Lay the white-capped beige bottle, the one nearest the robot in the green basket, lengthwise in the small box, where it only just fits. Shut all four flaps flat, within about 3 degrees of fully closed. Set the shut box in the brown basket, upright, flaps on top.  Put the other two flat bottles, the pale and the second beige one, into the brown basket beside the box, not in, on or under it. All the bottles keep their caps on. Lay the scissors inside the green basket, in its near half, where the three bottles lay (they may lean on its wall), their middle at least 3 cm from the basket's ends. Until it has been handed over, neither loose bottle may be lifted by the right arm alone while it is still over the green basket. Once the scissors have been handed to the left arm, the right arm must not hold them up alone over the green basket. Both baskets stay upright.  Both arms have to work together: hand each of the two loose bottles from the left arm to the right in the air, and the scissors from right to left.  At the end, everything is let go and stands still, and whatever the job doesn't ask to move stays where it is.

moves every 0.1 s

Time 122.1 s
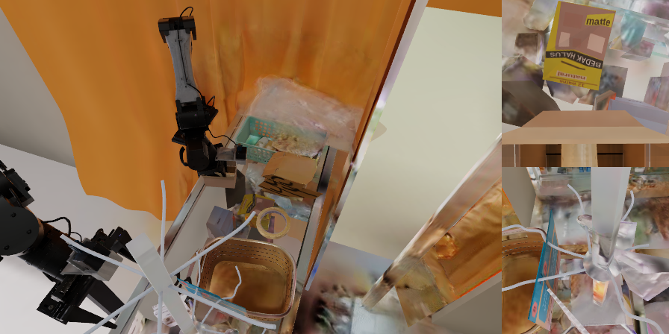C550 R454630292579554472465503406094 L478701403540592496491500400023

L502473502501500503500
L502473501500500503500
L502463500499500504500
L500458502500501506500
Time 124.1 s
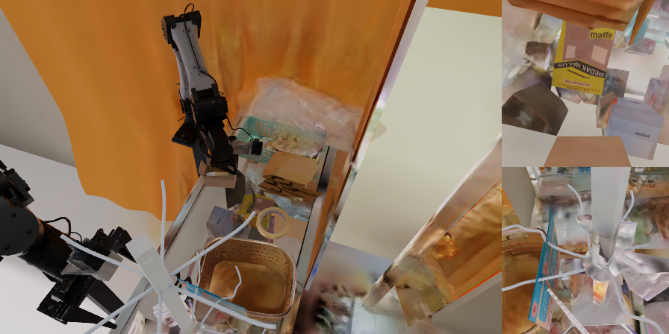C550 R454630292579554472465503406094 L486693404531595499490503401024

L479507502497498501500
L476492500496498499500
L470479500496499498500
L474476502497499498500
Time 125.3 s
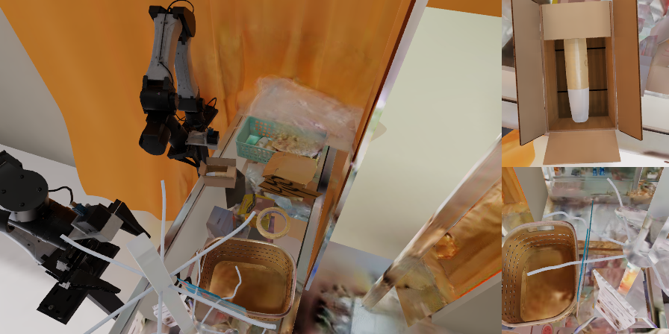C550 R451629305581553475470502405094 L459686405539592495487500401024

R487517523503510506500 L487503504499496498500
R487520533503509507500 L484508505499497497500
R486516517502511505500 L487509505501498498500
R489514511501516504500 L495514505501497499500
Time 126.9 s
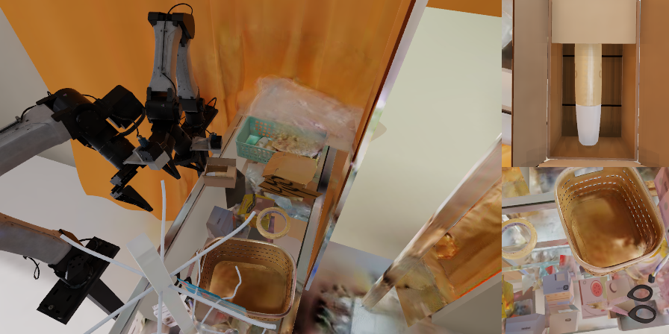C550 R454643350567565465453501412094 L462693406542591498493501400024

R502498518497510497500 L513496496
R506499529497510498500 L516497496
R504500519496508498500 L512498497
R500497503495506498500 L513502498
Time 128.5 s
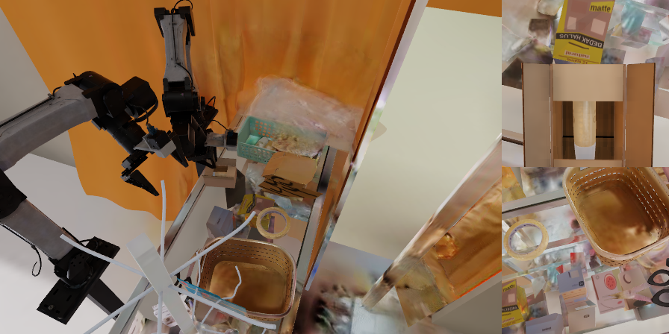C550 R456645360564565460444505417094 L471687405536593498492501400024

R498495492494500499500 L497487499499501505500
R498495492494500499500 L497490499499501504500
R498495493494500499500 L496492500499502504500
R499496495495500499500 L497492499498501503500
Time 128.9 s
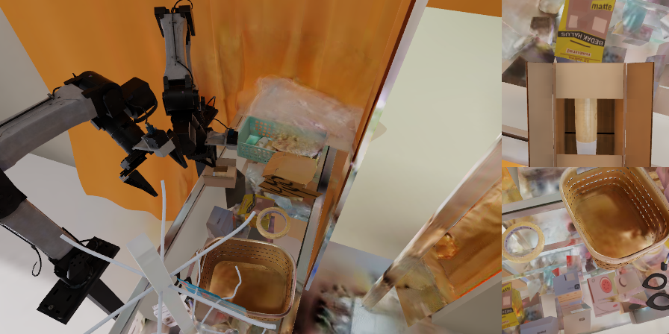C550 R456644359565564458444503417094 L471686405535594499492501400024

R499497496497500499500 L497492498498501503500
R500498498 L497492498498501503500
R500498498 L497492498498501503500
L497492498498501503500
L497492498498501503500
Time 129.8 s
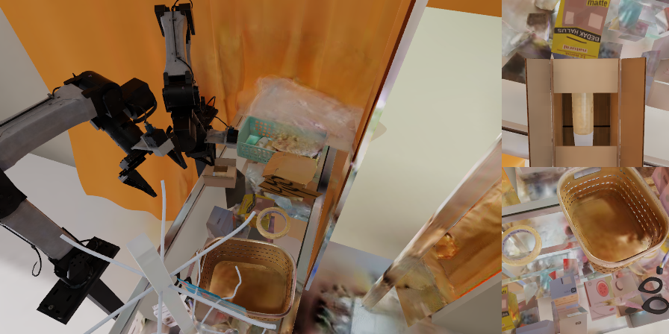C550 R456643358565562457444501417094 L470684404532595497491500400024

hold
hold
hold
hold
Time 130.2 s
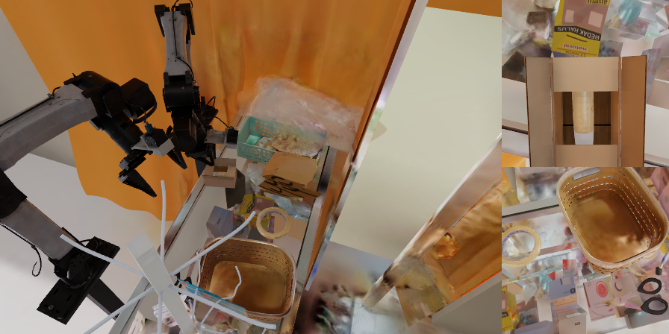C550 R456643358565562457444501417094 L470684405532595497491500400024

L500499500500500500540
L500499499500500500540
L500499499500500500540
L500500499499500500530
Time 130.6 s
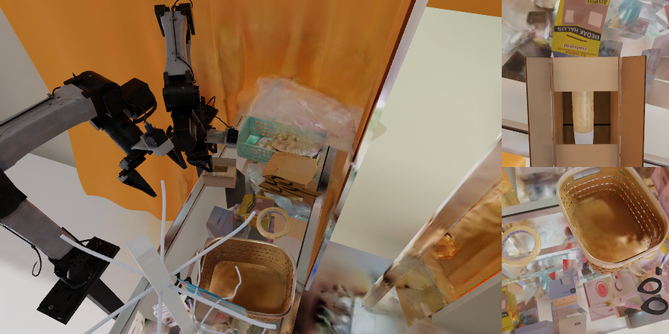C550 R456643358565562457444501417094 L470684404532595497491500400079

L500500500500500500521
L500500500500500500506
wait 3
L504507500500500498500
L507512500499500497500
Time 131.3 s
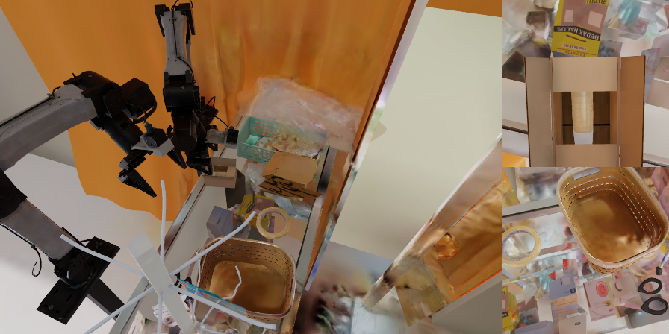C550 R456643358565562457444501417094 L470684404532595496491499400093

L509516500499499496500
L508515501500499496500
L508513500500500495500
L508512500501500495500
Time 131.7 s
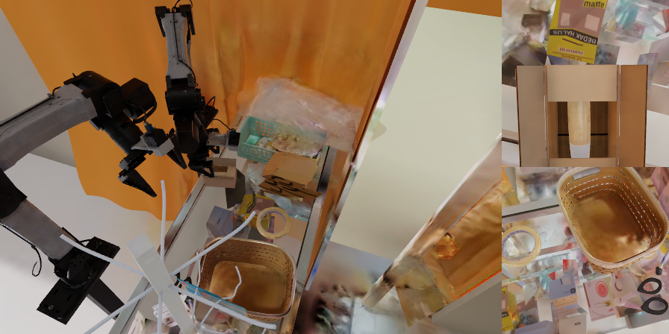C550 R456643358565562457444501417094 L472687404533594495491498400093

L508514502502500495500
L509515502502500495500
L509517503502499495500
L509517503503499495500
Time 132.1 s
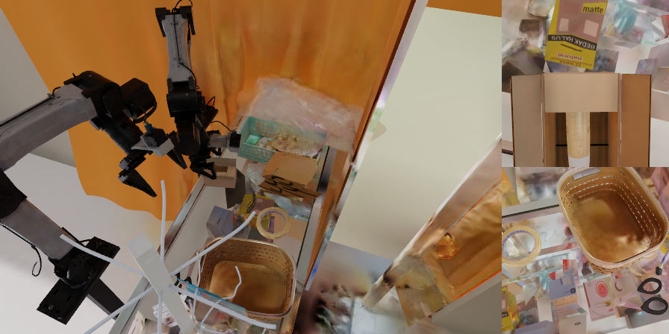C550 R456643358565562457444501417094 L473689404535594494491497400093

L508514502502500495500
L506511502502500496500
L505509503502500497500
L505508504503500497500
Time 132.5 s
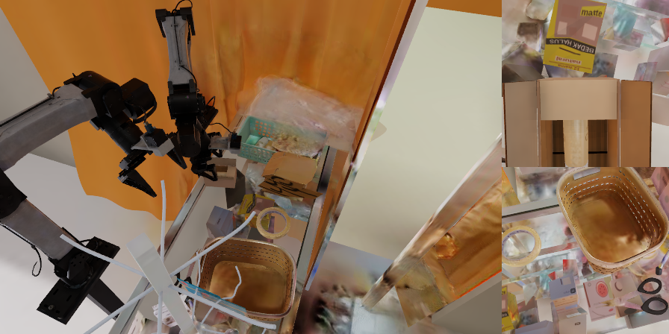C550 R456643358565562457444501417094 L474690403536593494491496400093

L504508504503500497500
L504508505503500497500
L504508505503499497500
L504509505503499497500
L503509505503499498500
L503509505503499498500
L503509505503499498500
L503509505503499498500
L503509505503500498500
L503507504503500498500
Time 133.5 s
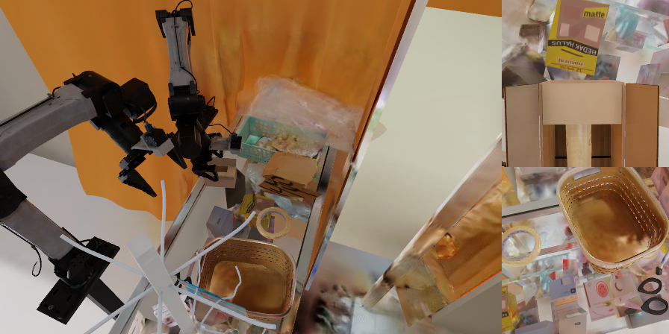C550 R456643358565562457444501417094 L474691404537593494491497400093

L502505503
L502502501
L502502501
L502502502
L502502501
L502502501
L502502501
L501502501
L501502501
L501502501
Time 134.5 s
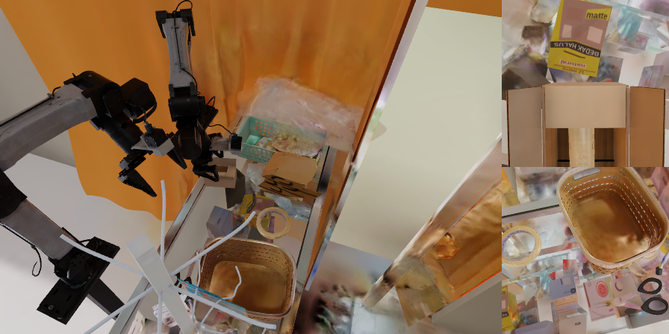C550 R456643358565562457444501417094 L474692404538593495492498400093

L501502501
L501502501
R500501500500500500483 L501503501501500499460
R500501501500500500483 L501504500501500499460
R500501500500500500491 L500504501501500499460
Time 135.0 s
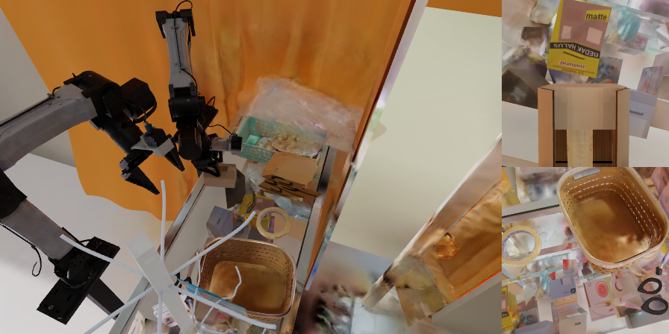C550 R456643358565562457444501417078 L475692404538592495492498400049

L500503501501500499460
L500502501501500499467
L500502501501500500487
L500502501
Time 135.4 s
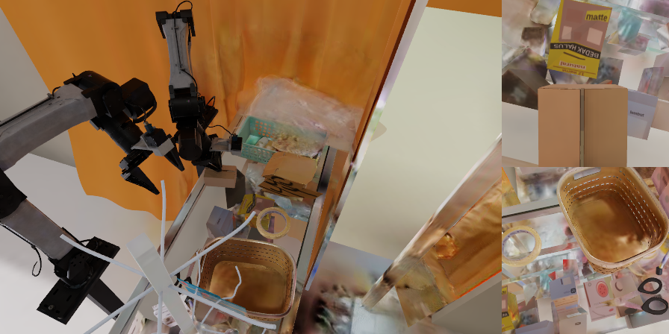C550 R456643358565562457444501417078 L475692404538592496492499400012

L500502501
L500505501
L500508501
L499511501
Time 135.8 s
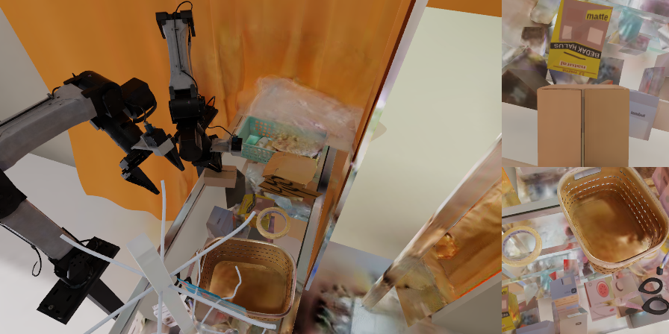C550 R456643358565562457444501417078 L475693404538592496492499400012

L499511501
L500508500
L499507501
L500491502
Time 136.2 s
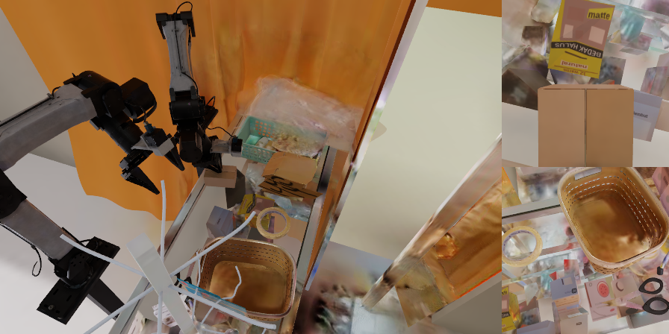C550 R456643358565562457444501417078 L475694404538592496492499400012

L500476503
L501469502
L505458505499503500500
L509454512499507500500
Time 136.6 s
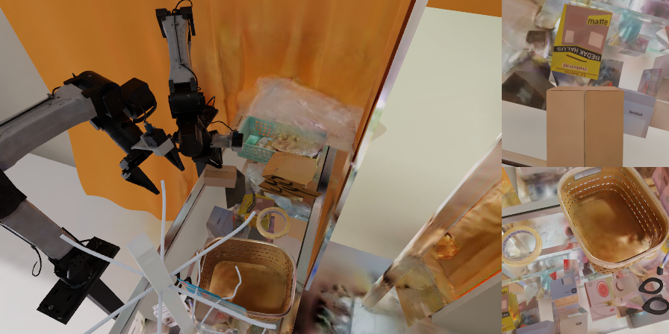C550 R456643358565562457444501417078 L476687405538592496491499400012

L509459516500508500500
R505509512503496503500 L512470521501513501500
R509518523507492506500 L514482523502517502500
R512523530509489508500 L514490523502519502500
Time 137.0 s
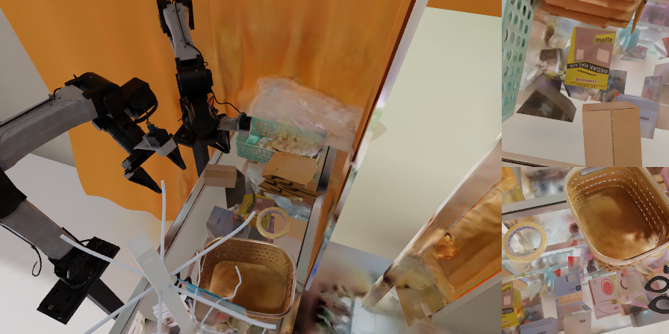C550 R456645361566564461447502415078 L482677411539592493484499401012

R513528536511487511500 L513495524502522503500
R515531540512486512500 L512498523501524503500
R515531540511486512500 L512497518500523503500
R515534543511485512500 L513497515499525502500
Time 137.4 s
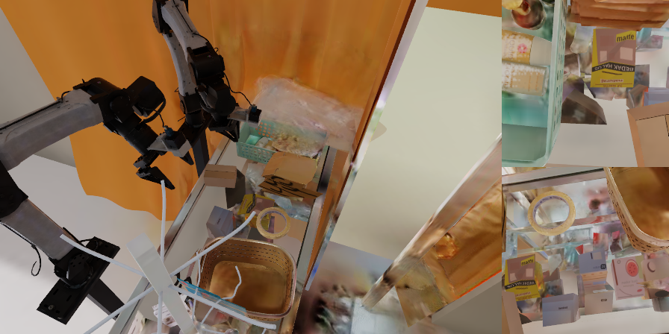C550 R460652369564573474456507410078 L488677422535593491469503405012

R516535545512484513500 L514496513498527502500
R515532542511485512500 L513497512497525501500
R515532544512484511500 L513496511497526501500
R515533546513483511500 L514495510496528501500
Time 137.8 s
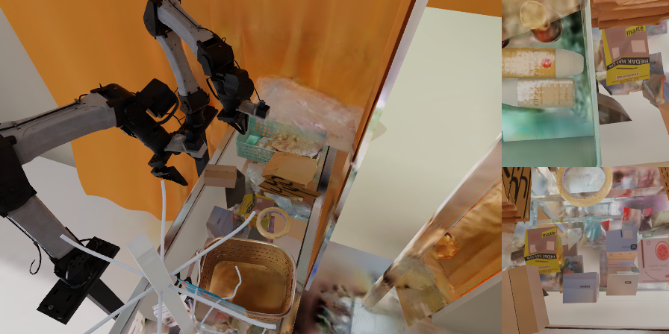C550 R463660379558581488466511407078 L494677431530595487453502412012

R514531543513484511500 L514495509496526501500
R515531545513484511500 L514495509496527500500
R515530547514483511500 L515494508495529500500
R514528545514484510500 L515493507495527499500
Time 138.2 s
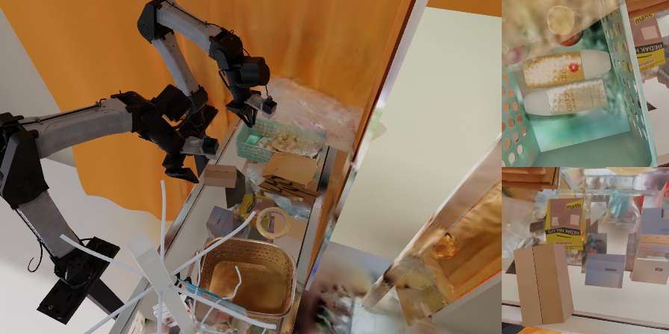C550 R466670389549587502476516404078 L499678440524596483439501421012

R515526546515484510500 L517492508495527499500
R516522546515484508500 L517489505495527498500
R516519545515485507500 L517488504494525498500
R514513540513487505500 L513489500494521498500
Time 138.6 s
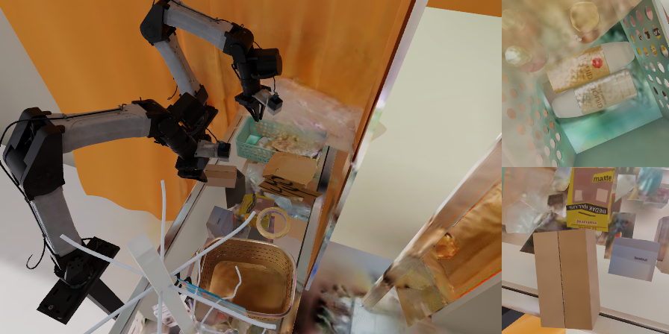C550 R468678397539591515484523404078 L504678446518596479425499433012

R511504531511490503500 L511490499494519498500
R509498523509493501500 L510489499494517498500
R508496517507495500500 L510489499495515498500
R507497514506496500500 L509490497495513498500
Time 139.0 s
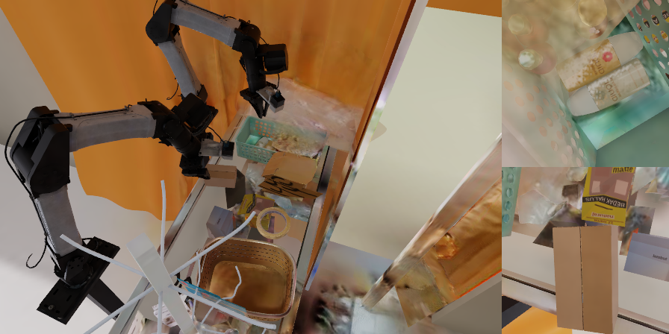C550 R469679401537591520487526404078 L507678450514596476418498443012

R507497513505497500500 L508490496494512498500
R507497513505497500500 L507491496494510498500
R508497512505497500500 L508490496494509498500
R507498512505497500500 L508490496494509498500
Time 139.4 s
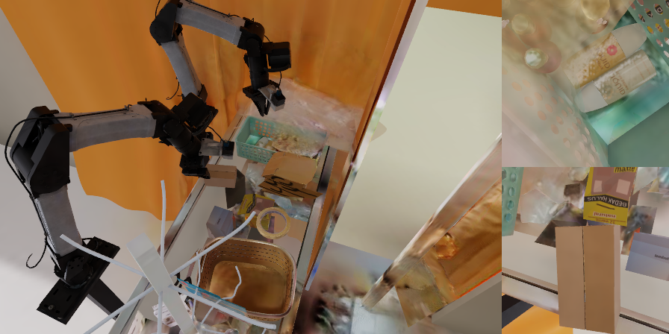C550 R469679401536591521488527404078 L509677452512596475414497449012

R507498512504497500500 L507490494494508498500
R507498512504497499500 L505491493494506498500
R507498512504497499500 L503491490494505498500
R507499511504497500500 L503491490494503498500
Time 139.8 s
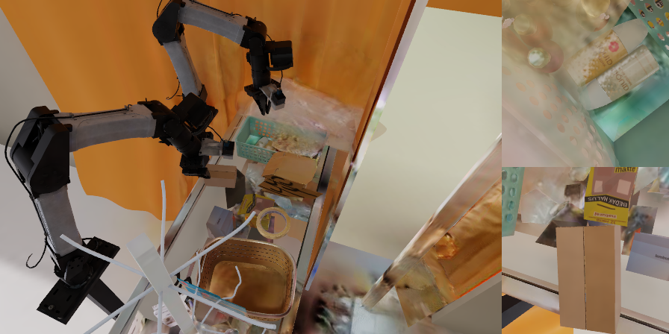C550 R469679401536591521488527405078 L509677453511596475412497453012

R507499511504497500500 L504491490494502498500
R507499511504497500500 L504491490494502498500
R507499511504497500500 L504491490494502498500
R507499511504497500500 L504491490494502498500
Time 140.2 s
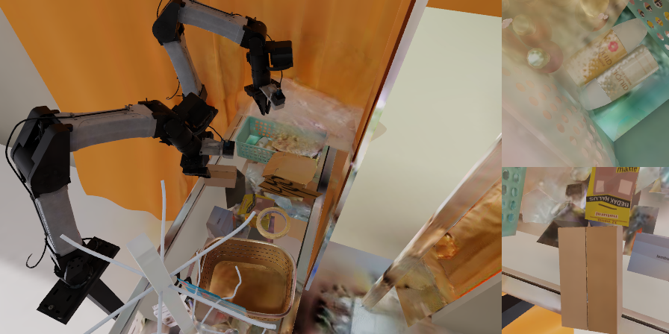C550 R469679402536591522488528405078 L509677453510596475412497453012

R506499510504498500500 L504491490494502498500
R504499507503498499500 L504491490494502498500
R502499504 L503492491495501498500
R501499503 L502494493496501499500
